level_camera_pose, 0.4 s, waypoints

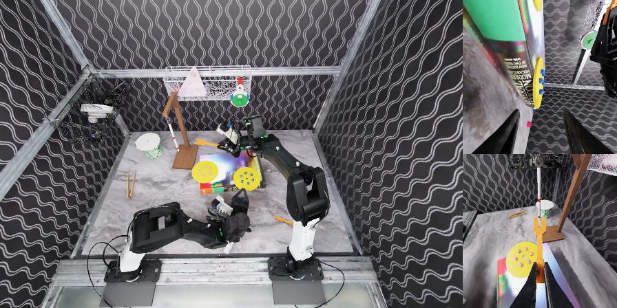R -52 633 555, -87 43 25, 28 0 96, 12. L 41 759 385, 24 15 96, 6 -99 14, 60. Camera 867, -1 78 63, 100 1 0
R487658389413543525528500596012 L510690346524515596506401514060

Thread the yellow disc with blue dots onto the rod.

R487658389413543525528500596000 L513690354526514596504401514060
